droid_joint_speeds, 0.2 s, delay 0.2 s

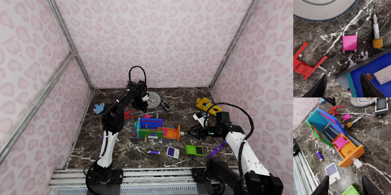R joints -10 56 39 -52 -50 -34, 211 -211 157, 35 72 -60, 64 -65 -40, 49. L joints -24 130 122 -79 9 7, 403 97 102, -5 -15 -99, -51 -85 15, 57. Camera -140 64 874, 66 -1 -75, -2 -100 0

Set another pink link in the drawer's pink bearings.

[0.01, -0.01, -0.01, 0.00, 0.02, 0.02, 0.48, -0.14, 0.16, 0.15, 0.00, -0.02, -0.04, 0.39]
